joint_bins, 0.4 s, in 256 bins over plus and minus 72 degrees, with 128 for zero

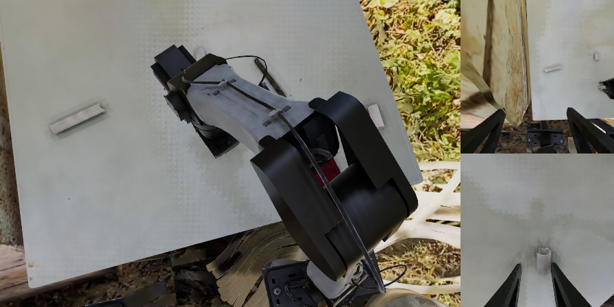R joints 27 108 69 -51 8 94, 304 -101 26, 6 -13 -99, -92 -39 0, 45. L joints 14 76 99 -83 6 11, 273 279 322, 50 2 -87, 3 -100 -1, 92. Camera 84 -84 669, 27 -4 -96, -19 -98 -2

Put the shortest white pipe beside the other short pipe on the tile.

128 128 128 128 128 128 122 128 128 128 128 128 128 255
